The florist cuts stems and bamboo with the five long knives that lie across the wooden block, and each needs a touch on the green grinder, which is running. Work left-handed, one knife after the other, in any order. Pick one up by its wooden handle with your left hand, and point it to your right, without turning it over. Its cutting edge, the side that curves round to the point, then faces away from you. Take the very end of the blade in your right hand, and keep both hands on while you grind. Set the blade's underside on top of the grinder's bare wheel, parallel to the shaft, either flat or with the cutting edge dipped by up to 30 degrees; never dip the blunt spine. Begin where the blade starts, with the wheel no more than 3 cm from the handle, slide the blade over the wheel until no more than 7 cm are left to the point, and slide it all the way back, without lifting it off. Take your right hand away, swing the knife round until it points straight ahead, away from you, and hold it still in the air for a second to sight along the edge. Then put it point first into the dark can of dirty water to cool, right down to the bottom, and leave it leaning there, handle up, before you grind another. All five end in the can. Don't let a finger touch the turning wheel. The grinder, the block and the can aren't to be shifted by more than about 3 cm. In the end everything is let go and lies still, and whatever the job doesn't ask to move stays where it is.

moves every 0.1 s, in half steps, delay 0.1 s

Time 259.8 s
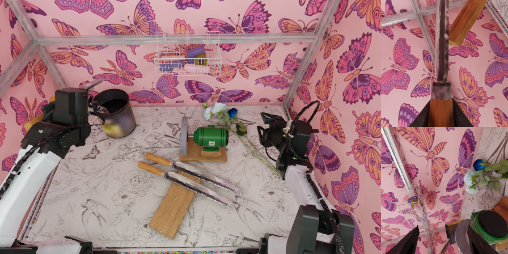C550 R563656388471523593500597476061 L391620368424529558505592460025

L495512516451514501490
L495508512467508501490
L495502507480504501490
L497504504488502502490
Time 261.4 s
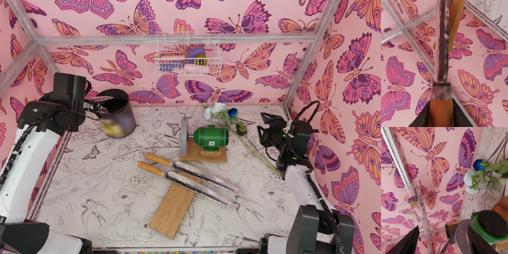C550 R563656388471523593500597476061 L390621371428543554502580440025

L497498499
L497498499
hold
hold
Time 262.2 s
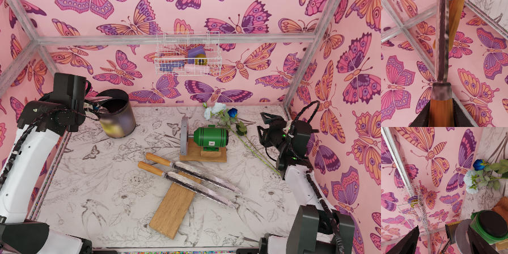C550 R563656388471523593500597476061 L390621371427542554502580440025

hold
hold
hold
hold
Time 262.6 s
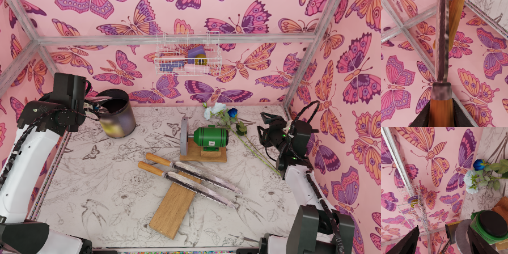C550 R563656388471523593500597476061 L390621371427542554502580440025

hold
hold
hold
hold
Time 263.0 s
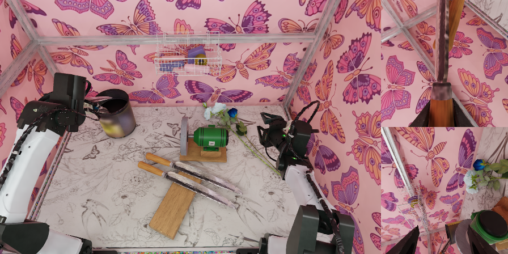C550 R563656388471523593500597476061 L390621371427542554502580440025

hold
hold
hold
hold
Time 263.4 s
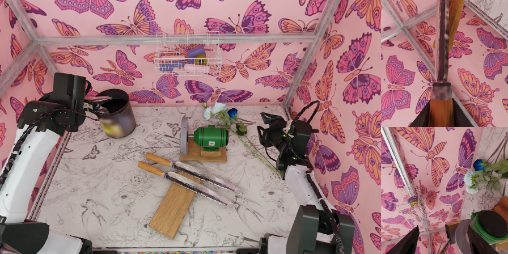C550 R563656388471523593500597476061 L390621371427542554502580440025

hold
hold
hold
hold
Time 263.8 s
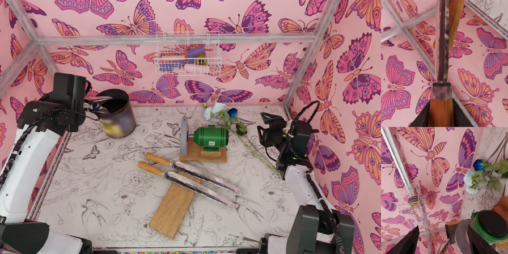C550 R563656388471523593500597476061 L390621371427542554502580440025

hold
hold
hold
hold
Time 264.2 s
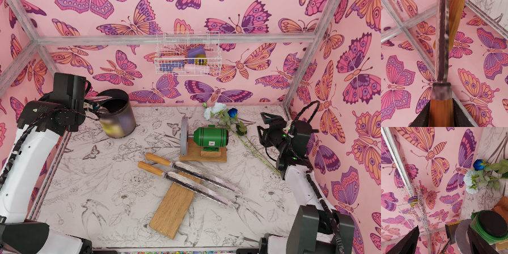C550 R563656388471523593500597476061 L390621371427542554502580440025

hold
hold
hold
hold
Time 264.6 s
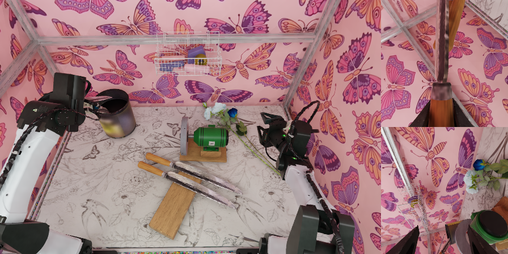C550 R563656388471523593500597476061 L390621371427542554502580440025

hold
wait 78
L507514510494500497490
L516530521489500492490
L524550546482500487490
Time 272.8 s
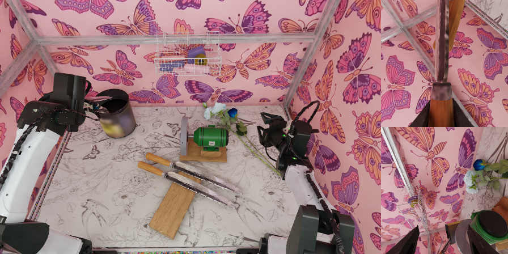C550 R563656388471523593500597476062 L390621371427543553502580439025

L532568567477500485490
L529578577477502485490
L521582575477500485490
L510578571478502489490
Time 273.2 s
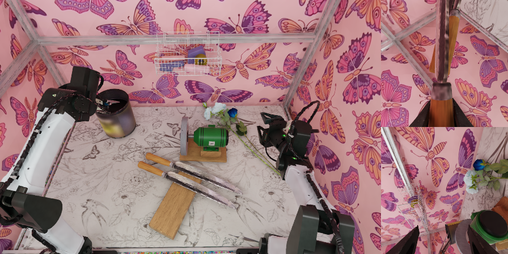C550 R563656388471523593500597476062 L393631383429551548506573432025

L498570571481504490490
L490560568486506494490
L488552572488512495490
L488538565492514497490
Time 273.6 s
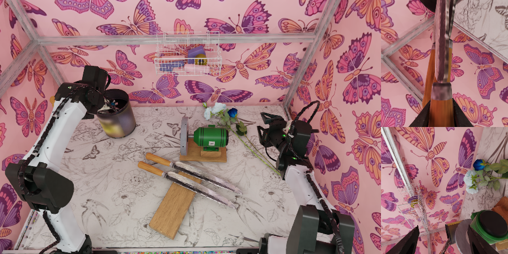C550 R563656388471523593500597476062 L392641392430557543508566425025

L490528555494514497490
L490522546494514497490
L487520545495514496490
L478522550497514495490
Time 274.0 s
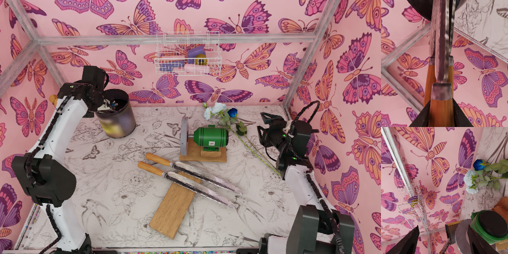C550 R563656388471523593500597476062 L389648399432560543505561421025

L476526553498514496490
L474524554498518496490
L475526551495520496490
L475530547492522497490
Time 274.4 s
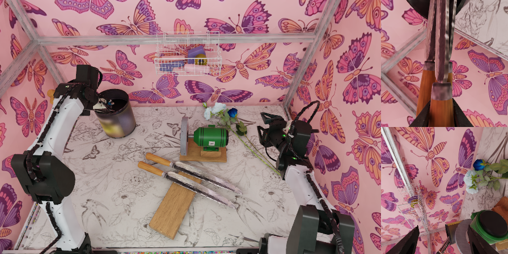C550 R563656388471523593500597476062 L385649403435561545502561421025

L474534541489520497490
L483542532487516498490
L491548525487512496490
L494548519487508498490
